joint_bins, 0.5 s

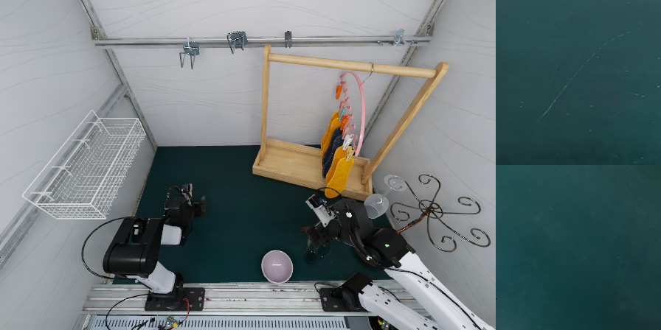R joints 33 42 46 -47 -2 -7, 199 -171 200, 60 42 -69, 63 -78 8, 91. L joints -2 91 20 44 -1 -2, 375 296 55, 89 -1 -45, 0 -100 3, 91. Camera -130 40 866, 66 1 -75, 0 -100 -1

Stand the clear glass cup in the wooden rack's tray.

148 102 136 77 141 154 255 128 128 128 128 128 128 255
